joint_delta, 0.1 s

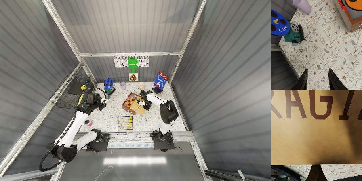R joints 26 100 72 -69 5 -33, 256 -188 90, -8 -11 -99, 87 -50 -1, 0. L joints -13 57 58 -51 -1 44, 269 245 228, 63 -14 -77, -68 -57 -45, 36. Camera -135 -67 901, 63 1 -78, -2 -100 -2

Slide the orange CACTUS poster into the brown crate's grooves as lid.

R538560579545466533500 L500500500500500500501
